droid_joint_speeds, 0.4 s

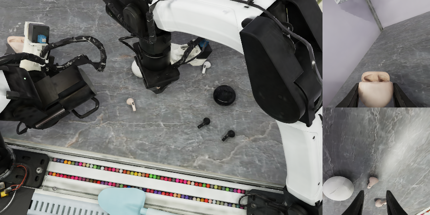R joints 55 119 91 -64 -1 114, 223 15 40, -1 0 -100, -87 -49 1, 37. L joints -52 67 16 -26 -80 -46, 217 295 99, 80 57 -18, 42 -75 -51, 49. Camera -148 -61 695, 43 8 -90, 17 -99 0

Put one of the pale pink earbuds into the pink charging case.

[0.00, 0.01, 0.01, 0.00, 0.00, 0.00, 0.59, 0.00, 0.00, 0.00, 0.00, 0.00, 0.00, 0.92]
